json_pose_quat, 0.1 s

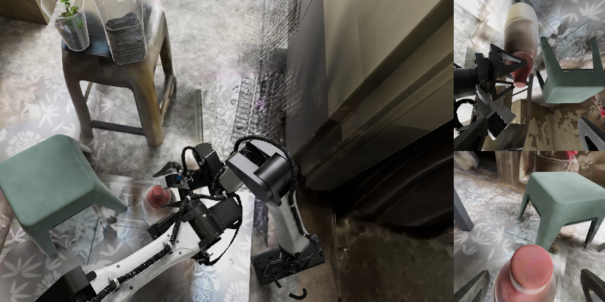R 300 -2 293, 4 93 -36, 99 0 10, 93. L 193 -8 422, 45 21 -87, -37 93 4, 94. Camera 44 26 1244, 32 -25 -91, -30 -94 16
{"right": {"position": [0.300, -0.002, 0.293], "rotation": [0.367, -0.564, -0.603, -0.429], "gripper": 0.093}, "left": {"position": [0.193, -0.008, 0.422], "rotation": [0.247, -0.177, 0.950, 0.065], "gripper": 0.094}}

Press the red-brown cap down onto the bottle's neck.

{"right": {"position": [0.295, -0.009, 0.296], "rotation": [0.274, -0.596, -0.661, -0.365], "gripper": 0.094}, "left": {"position": [0.178, -0.016, 0.392], "rotation": [0.314, -0.194, 0.927, 0.070]}}
